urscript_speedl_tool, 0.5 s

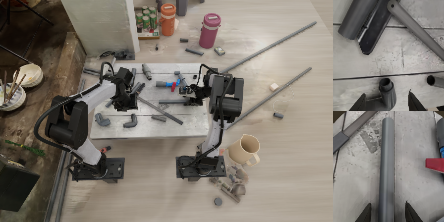R 115 873 531, -65 75 11, -2 -16 99, 43. L -160 830 454, 18 98 9, 98 -19 7, 51. Camera 1177, 1 88 47, 100 -2 0

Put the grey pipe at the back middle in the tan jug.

speedl(in_tool([-0.005, -0.003, 0.007, 0.02, 0.01, 0.02]), a=5) # right
rq_move(160) # right
speedl(in_tool([-0.040, 0.022, 0.022, 0.15, -0.02, -0.15]), a=5) # left
rq_move(104) # left
